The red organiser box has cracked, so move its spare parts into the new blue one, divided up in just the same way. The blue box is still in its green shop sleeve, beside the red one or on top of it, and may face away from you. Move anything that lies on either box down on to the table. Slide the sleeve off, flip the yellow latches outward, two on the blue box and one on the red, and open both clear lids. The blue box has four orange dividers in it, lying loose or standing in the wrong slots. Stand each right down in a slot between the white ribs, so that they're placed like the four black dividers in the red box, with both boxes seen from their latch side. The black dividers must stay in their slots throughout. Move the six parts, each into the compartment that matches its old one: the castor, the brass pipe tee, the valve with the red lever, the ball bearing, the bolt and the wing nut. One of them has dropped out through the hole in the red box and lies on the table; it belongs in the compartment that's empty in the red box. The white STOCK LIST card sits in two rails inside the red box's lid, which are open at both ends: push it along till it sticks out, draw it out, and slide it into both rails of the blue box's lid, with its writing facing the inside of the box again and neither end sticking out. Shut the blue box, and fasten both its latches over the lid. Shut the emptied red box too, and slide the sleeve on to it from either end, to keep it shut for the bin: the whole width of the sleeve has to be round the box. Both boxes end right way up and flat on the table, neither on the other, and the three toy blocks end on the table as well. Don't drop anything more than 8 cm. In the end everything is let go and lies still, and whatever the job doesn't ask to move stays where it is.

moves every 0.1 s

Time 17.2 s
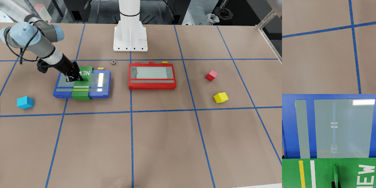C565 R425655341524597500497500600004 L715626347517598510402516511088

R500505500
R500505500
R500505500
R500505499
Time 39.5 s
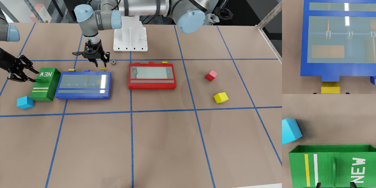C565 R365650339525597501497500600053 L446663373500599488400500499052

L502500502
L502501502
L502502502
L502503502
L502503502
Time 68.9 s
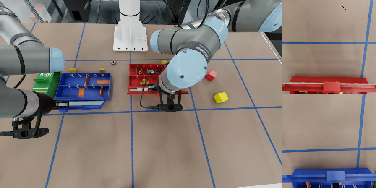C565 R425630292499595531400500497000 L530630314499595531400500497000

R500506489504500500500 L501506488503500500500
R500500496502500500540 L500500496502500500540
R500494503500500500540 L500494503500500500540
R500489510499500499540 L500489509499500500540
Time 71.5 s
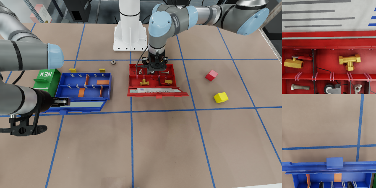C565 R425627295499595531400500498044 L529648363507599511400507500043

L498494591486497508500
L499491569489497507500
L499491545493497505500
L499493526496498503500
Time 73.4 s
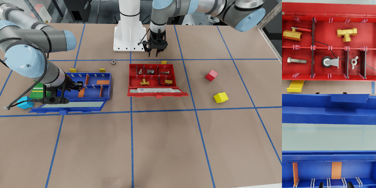C565 R424645322491598520401492494044 L528646383500600500400500497043

R496523604485500498500
R497511610484501495500
R499498608484502492500
R500488595486503491500
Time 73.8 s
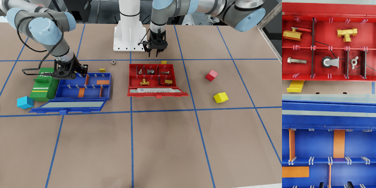C565 R423650347494600507400494495044 L528646383500600500400500497043

R501484573490503492500
R501486547493503494500
R500490527496502496500
R500494514498501498500
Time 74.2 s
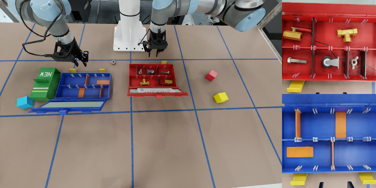C565 R424646361499600501400499497044 L528646383500600500400500497043

R499497506
R499499503
hold
hold
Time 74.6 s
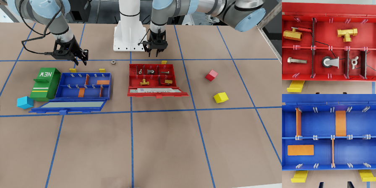C565 R424646362500600500400500497044 L528646383500600500400500497043

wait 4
R501500499
R501501498500496500500
R503503497500492500500
R505506496500487500500
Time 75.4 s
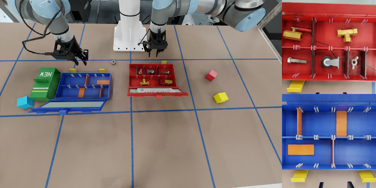C565 R424646362500600500400500494044 L528646383500600500400500497043

R507508494500482500500
R509510493500476500500
R510512491500471500500
R512514490500467500500
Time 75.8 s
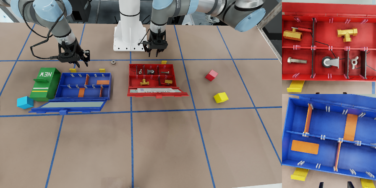C565 R426648360500600500403500476044 L528646383500600500400500497043

R514516489500463500500
R515517488500460500500
R516518488500458500500
R517518488500456500500
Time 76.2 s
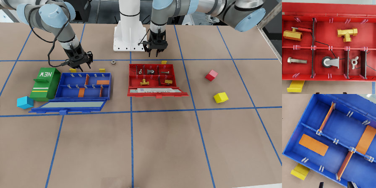C565 R429652357500600500415500447044 L528646383500600500400500497043

R517518488500455500500
R518518488500454500500
R518518488500454500500
R518518488500455500500
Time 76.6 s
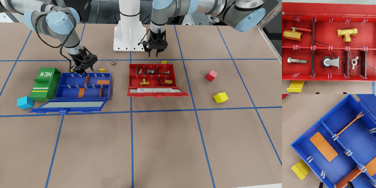C565 R433656354500600500441500419044 L528646383500600500400500497043

R518517488501456500500
R517516489501458500500
R516515490501461500500
R514513490500464500500
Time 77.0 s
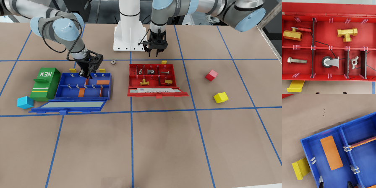C565 R437660352500600500473500404044 L528646383500600500400500497043

R513511491500468500500
R511510492500473500500
R509508494500478500500
R507506495500485500500
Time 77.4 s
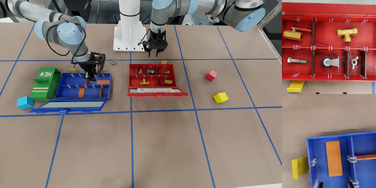C565 R440663350500600500496500400044 L528646383500600500400500497043

R504504497500490500500
R503502498500495500500
R501501499
hold
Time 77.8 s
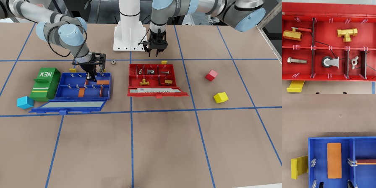C565 R440663349500600500503500400044 L528646383500600500400500497043

hold
hold
R506503500
R510506501
R513508501
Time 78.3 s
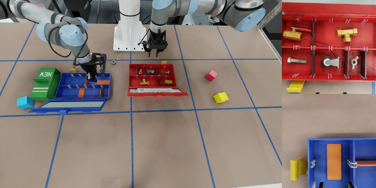C565 R441664349500600500503500400044 L528646383500600500400500497043

R511512501
R508514501
R505515501
R502515501
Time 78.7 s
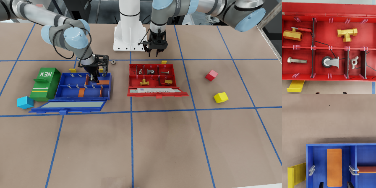C565 R443667349500600500503500400044 L528646383500600500400500497043

R501515501
R501514501
R500513501
R500512501
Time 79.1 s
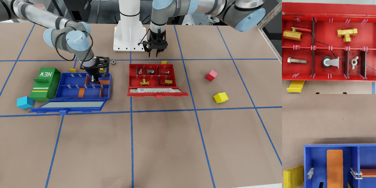C565 R444670349500600500503500400044 L528646383500600500400500497043

R500510501
R500509501
R500508501
R500508500
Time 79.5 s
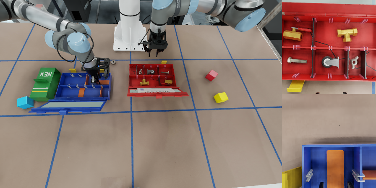C565 R444672349500600500503500400044 L528646383500600500400500497043

R500507500
R500506500
R500506501
R500505501
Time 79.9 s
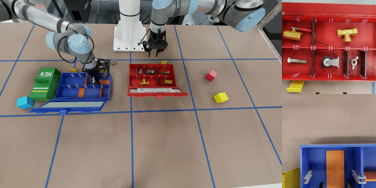C565 R444674349500600500503500400044 L528646383500600500400500497043

R500505501
R500505501
R500504501
R501504501
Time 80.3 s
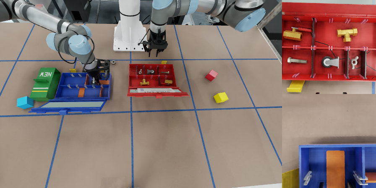C565 R444675349500600500503500400044 L528646383500600500400500497043

R501504501
R501504501
R500504501
R500504501
